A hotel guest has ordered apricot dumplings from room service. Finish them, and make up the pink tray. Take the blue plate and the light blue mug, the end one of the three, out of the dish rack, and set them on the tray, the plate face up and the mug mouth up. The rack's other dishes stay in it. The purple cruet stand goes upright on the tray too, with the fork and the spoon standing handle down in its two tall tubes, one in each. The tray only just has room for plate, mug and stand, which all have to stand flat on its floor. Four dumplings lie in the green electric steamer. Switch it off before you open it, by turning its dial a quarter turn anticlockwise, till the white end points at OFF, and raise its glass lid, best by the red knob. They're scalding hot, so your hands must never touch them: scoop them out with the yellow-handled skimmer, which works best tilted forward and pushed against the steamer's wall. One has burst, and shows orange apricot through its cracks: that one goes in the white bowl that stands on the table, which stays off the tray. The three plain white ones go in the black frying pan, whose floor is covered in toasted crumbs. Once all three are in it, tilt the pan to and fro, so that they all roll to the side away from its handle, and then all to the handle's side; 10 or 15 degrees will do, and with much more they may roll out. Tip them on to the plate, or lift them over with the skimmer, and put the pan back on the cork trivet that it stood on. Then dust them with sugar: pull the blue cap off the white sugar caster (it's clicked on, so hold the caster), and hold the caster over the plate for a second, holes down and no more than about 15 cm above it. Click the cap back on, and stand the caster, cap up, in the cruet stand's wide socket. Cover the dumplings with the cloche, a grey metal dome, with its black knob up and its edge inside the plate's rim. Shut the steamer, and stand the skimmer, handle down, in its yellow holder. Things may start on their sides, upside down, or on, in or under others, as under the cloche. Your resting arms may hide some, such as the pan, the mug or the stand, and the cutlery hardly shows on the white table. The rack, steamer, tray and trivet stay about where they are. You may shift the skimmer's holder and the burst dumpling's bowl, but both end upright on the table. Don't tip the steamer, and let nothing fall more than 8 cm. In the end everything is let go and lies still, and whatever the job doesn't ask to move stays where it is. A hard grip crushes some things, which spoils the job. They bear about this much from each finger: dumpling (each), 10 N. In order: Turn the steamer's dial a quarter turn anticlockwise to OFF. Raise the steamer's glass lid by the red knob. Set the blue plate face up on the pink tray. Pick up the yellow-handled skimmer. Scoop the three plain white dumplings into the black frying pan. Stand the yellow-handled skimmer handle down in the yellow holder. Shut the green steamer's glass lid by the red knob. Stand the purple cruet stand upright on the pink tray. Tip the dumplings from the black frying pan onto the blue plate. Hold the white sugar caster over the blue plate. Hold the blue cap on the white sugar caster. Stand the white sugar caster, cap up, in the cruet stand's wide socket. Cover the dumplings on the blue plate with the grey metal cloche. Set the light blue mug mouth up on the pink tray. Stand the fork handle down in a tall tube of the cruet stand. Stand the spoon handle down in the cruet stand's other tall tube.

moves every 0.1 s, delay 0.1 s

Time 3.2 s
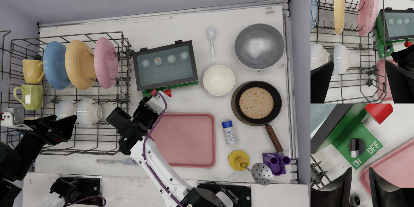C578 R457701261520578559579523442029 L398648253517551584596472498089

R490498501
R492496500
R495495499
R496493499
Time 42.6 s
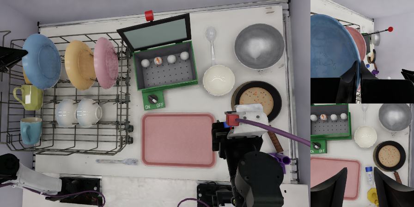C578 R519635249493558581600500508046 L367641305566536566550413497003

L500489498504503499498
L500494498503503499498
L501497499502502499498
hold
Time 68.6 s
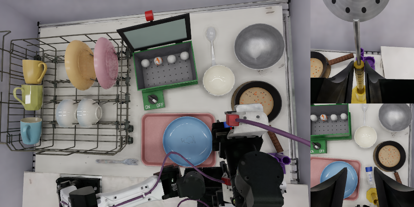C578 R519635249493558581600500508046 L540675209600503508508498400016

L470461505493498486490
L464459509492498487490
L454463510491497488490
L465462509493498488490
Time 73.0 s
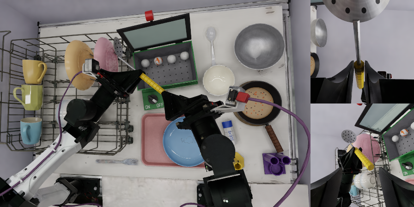C578 R485635266464524590544590494064 L460645286565498576493400504016

R482496509503504519500 L488484524495495494490
R482498510503504519500 L493494516496496497490
R483499510502504517500 L498501509497498499490
R486500509502503514500 L499501508
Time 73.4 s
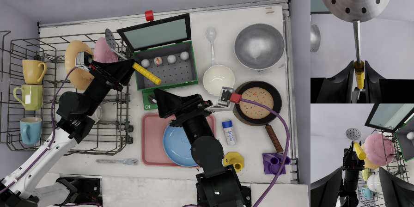C578 R479636268462518591529596493064 L457642291562498578489401507016

R489499507502503512500 L499498507
R491499505502503510500 L499496507
R492502504501502508500 L499496506
R492503504500502507500 L498497504
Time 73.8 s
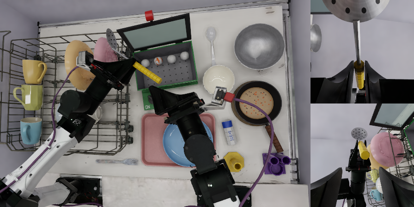C578 R476636269462514592519598493064 L458641292562499579489401507016

R492504504500502506500 L498499503
R492505504500501506500 L499500502
R494504503500501504500
R497503502
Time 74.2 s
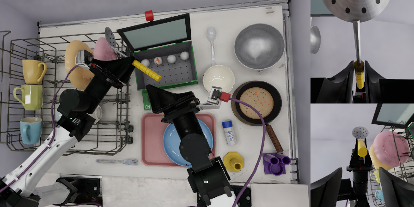C578 R474637270462513592515599492064 L457641292561498579488401507016

R498501501
hold
R498502500
R498502500
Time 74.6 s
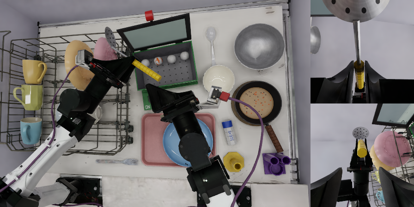C578 R474637271463512592513599493064 L457641293561498579488401507016

R499502500
R500502500
hold
hold
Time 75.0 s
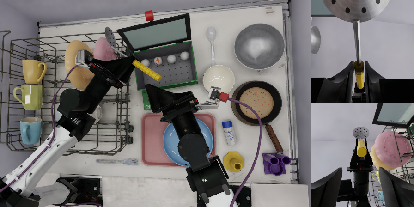C578 R474637271463512592513599493064 L457641293561498579488401507016

hold
hold
R497499506501500500500
R495497512502500501500
R492499521
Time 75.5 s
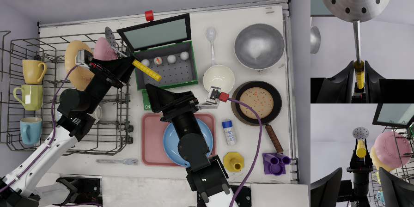C578 R473638272463512592513599493064 L457641293561498579488401507016

R492496524
R494489520504500502500
R496479517506500502500
R497475515506500503500
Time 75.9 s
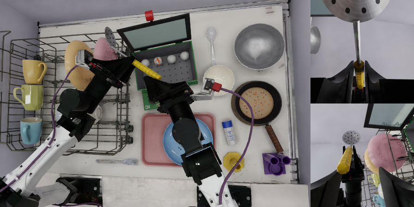C578 R471645278463516592515598489064 L457641293561498579488401507016

R498475515506500502500
R499480513505500502500
R500483511504500502500
R499482510504500502500
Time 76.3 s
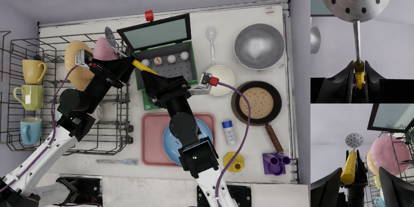C578 R469644281463514592514599491064 L457641293561498579488401507016

R499481511504500502500
R499480511504500502500
R500481511504500502500
R501482508504500501500
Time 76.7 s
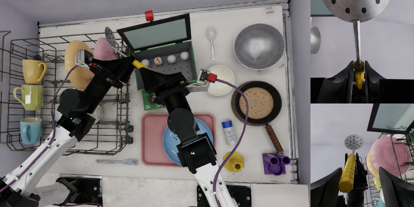C578 R468644283463514592514599490064 L457641293561498579488401507016

R502482506504500501500
R502481504504500502500
R502480504504500502500
R502480504504500502500
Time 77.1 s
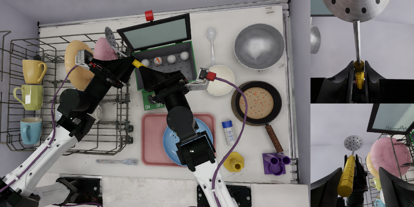C578 R468644284463514592514599491064 L457641293561498579488401507016

R503483503504500501500
R503491502502500501460
R502499501500500500460
R500501499500499500460
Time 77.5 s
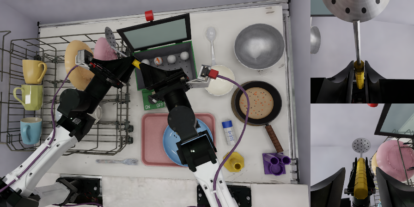C578 R469639285464510593512599494039 L457641293561498579488401507016

R499501499500499500475
R499501499500499500479
R499500499500499500485
R499500499500499500485
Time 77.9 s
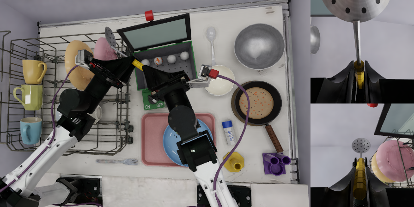C578 R469639285464510593512599494016 L457641293561498579488401507016

R499500499500499500485
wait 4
L499501499500500500518
L499501499500500500518
L500501499500500500517
hold
R502501501
